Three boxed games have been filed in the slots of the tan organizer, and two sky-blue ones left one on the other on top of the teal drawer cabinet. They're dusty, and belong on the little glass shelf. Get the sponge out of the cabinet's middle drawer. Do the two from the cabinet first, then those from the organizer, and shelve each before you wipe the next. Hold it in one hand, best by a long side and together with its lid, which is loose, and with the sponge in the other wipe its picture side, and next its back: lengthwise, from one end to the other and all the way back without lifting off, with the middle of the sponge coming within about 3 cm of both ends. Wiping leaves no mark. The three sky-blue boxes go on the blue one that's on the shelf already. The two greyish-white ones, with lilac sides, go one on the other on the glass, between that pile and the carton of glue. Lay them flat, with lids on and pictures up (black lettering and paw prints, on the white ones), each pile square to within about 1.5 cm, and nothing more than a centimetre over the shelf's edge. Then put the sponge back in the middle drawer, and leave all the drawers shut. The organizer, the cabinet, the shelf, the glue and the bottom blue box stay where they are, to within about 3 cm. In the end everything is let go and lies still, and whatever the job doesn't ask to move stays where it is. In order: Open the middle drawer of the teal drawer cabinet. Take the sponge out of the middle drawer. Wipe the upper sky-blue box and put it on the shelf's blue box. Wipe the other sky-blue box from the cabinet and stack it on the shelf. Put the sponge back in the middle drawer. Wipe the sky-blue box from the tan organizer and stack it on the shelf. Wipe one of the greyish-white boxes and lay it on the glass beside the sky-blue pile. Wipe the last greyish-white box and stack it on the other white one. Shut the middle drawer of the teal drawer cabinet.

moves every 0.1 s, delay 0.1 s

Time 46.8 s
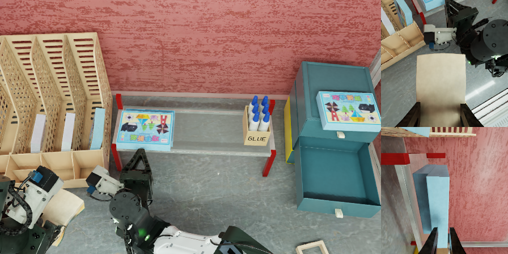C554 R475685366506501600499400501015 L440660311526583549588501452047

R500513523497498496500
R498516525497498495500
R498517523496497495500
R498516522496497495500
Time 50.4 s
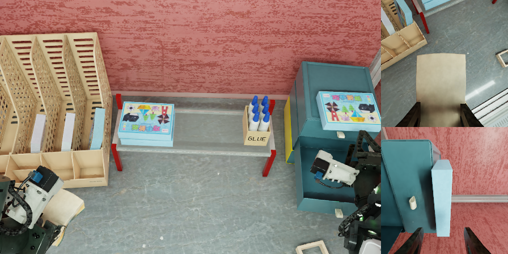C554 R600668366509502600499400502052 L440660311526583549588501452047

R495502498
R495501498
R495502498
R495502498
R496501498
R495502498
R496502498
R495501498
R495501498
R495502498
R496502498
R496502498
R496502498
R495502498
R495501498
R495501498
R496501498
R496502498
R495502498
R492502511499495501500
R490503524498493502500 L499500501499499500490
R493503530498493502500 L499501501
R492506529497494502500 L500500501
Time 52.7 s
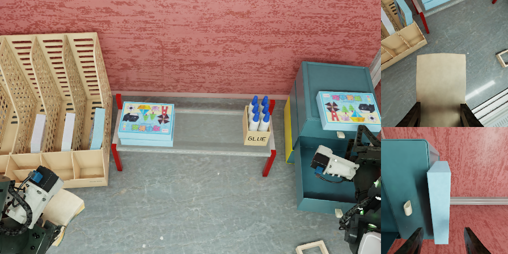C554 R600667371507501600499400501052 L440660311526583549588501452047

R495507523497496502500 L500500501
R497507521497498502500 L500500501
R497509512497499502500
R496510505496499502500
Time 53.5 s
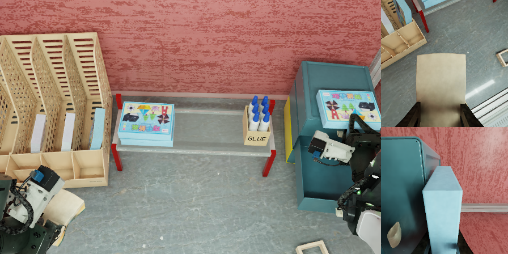C554 R600668380504503600499400503026 L440660311526584548588500452047

R497502499499499501475 L499498500
R497502499499499501475 L499498500
R495490487500498501490
R494477474502498500490
R491477454502498501490
R487477437502497500490
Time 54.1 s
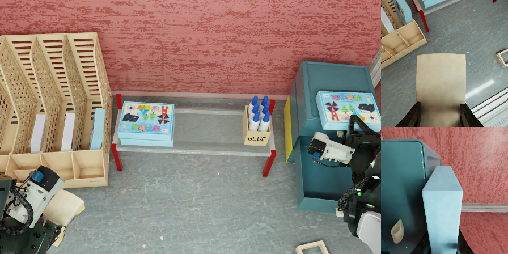C554 R599667378504504600500400504026 L440660311526584548588500452047

R482485430502496500490
R476494429500495501490
R459506440499490501490
R447513449498486502490
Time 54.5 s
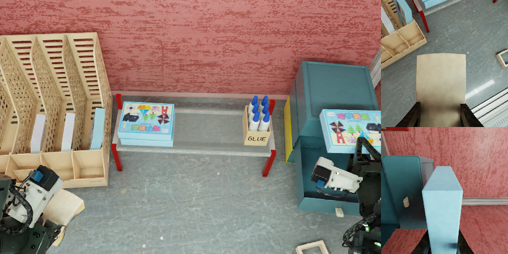C554 R594661356503500600499400500026 L440660311526583548588500452047

R435517464499483502490
R426520474500481502490
R423523480500480502490
R424525483500481502490
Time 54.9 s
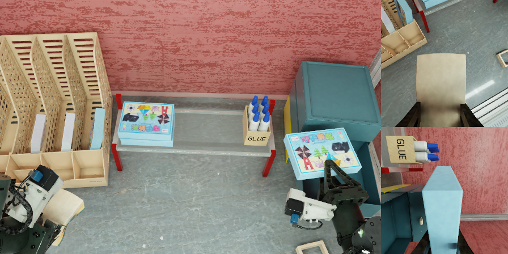C554 R572665346484500599499400500026 L440660311526583549588500453047

R426519482502482502490
R427514482505482502490
R428511483506483503490 L518497512502503500490
R428509483506483503490 L536494524504505501490
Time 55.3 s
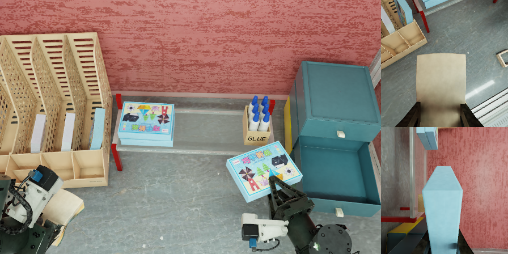C554 R544675341459505591498400504026 L440660311526583549588500453047

R428504484507483504490 L550497532502507502490
R429498486509483505490 L554501536502506502490
R429497487509483506490 L552507537500505503490
R428494488509483507490 L551509534500505503490
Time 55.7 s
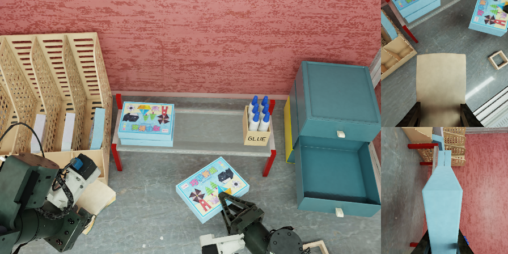C554 R518686336440509579495400507026 L456660318529585544582502442047

R454485490509489507490 L551506529500507502490
R480479494509495507490 L551508526499509503490
R498474497508499507490 L551513523497510504490
R502477500507500506490 L551515521496511505490
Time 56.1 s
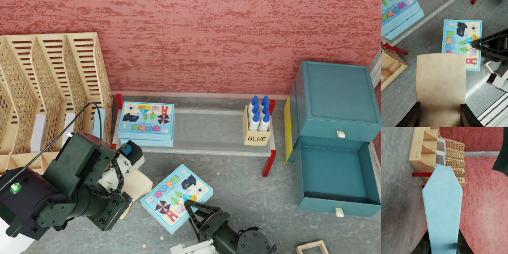C554 R502689334430506571495400504026 L472663326530587539576503435047

R502482499505500505490 L534511514498508503490
R502483499505500504490 L518507506499505502490
R502484499505500504490 L505504499500503502490
R503484499504500504490 L504502498
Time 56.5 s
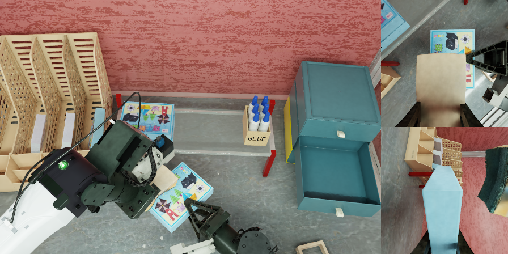C554 R502687334430505571496400503026 L481666331530589534572503430047

R503485499504500504490 L503502498
R502485499504500504490 L503502498
R502485499504500504490 L503502498
R502485499504500504490 L503502498
R502485499504500504490 L503503498
R502485499504500504490 L503503498
R502486499504500504490 L503502498
R502488499503500503490 L503503498
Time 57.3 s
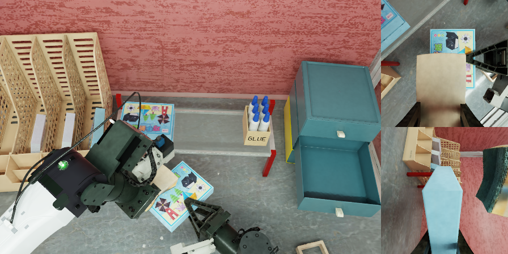C554 R502686334430503571498400502026 L482666331530589535572503430047

R502491499502500502490 L503503498
R502494499 L503503498
R501495499 L503503498
R501496499 L503503498
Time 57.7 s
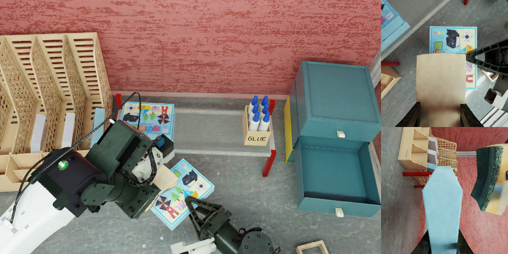C554 R502685334430501571499400500026 L482666331530589535571503430047

R501496498 L503502498
R501496498 L502502499
R501496498 L501502500
R501497498 L500502501
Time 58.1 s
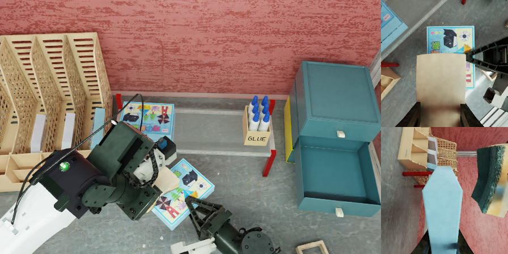C554 R502684334430500571499400500026 L482666330530589534570504429047

R501497499 L500502501
R501498499 L500502501
L500502500
L500502500
L500502500
R502498498 L500512499501498499490
R503498498501499501490 L499522497502497497490
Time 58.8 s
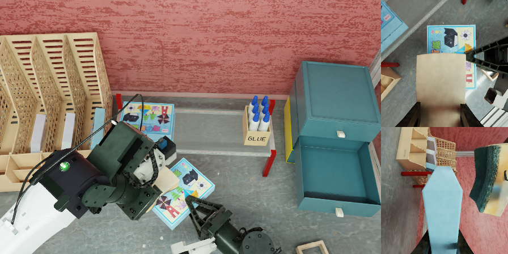C554 R502683334430499571500400499026 L482666330530589535570504429047

R503500499 L498532496500497496490
R503503500 L498529498498497493490
R502505500 L501523502498497492490
L500528500494497493490
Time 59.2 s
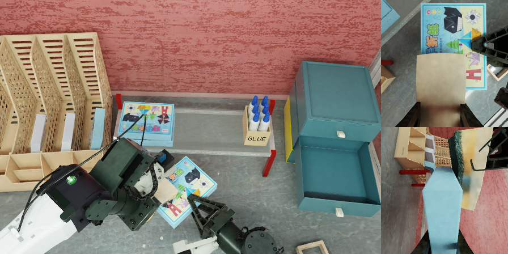C554 R503683335431499572500400499026 L482676329530589534570504429047

R498499497 L512524509493498496490
R495494495502499502490 L523519518493499498490
R494490493503499503490 L531516526493499500490
R492488492504498504490 L533515526493500500490
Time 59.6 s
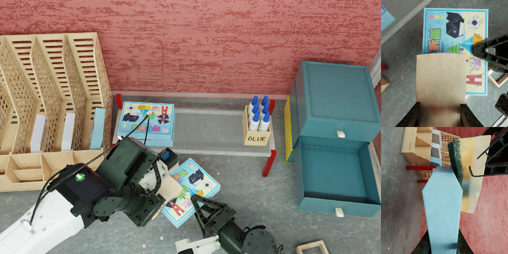C554 R505687336433504574496400502026 L485680333533589533571500429047

R490486489504496505490 L530513524493500500490
R487483487505495506490 L531512523494500499490
R488482488505495506490 L531513522494501500490
R490482489505496506490 L531515522493501500490
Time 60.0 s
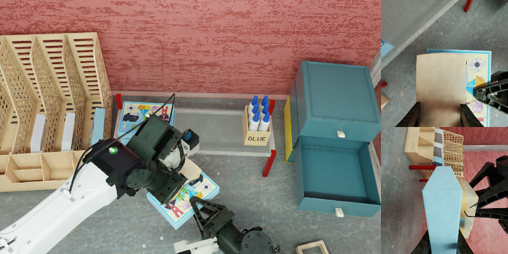C554 R504688335434506575495400504026 L496680345533589532570500429047

R491482490505496506490 L521515511493501501490
R490482489505496506490 L511515501493500501490
R493482492506495505490 L492509484495499500490
R495481494506495506490 L481501475498498499490
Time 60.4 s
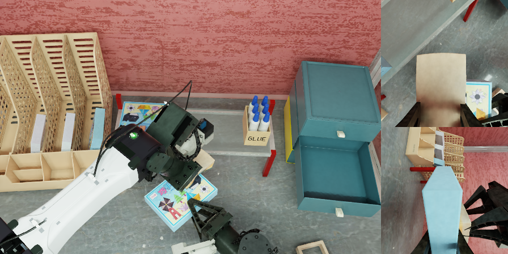C554 R503688334433506574495400504026 L502681350533589531570499428047

R496481497506495506490 L473501469498497499490
R498479500507497506490 L468500467498496500490
R501480503506499506490 L469503470498495500490
R504483506505501505490 L467508470497494501490
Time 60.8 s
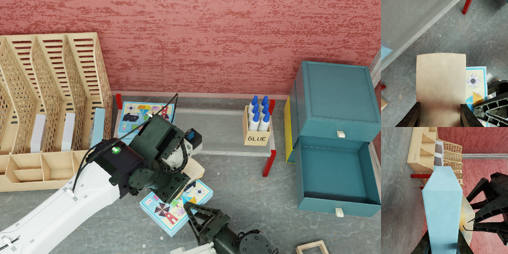C554 R502688332429506570496400503026 L495680343534588533570499429047

R504483507505500505490 L467509470496494501490
R503483507505500505490 L467510469496494502490
R503483507505500505490 L467510468495495502490
R501483507505500505490 L466511468495495503490
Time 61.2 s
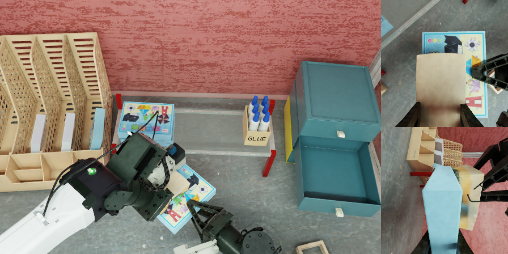C554 R503688333429506570496400504026 L487680334533588533572499430047

R501483507505500505490 L474511477495495502490
R500484507505500505490 L481510485495495502490
R498491503504501504490 L488478490500498500490
R496499499502501503490 L491448489505501499490
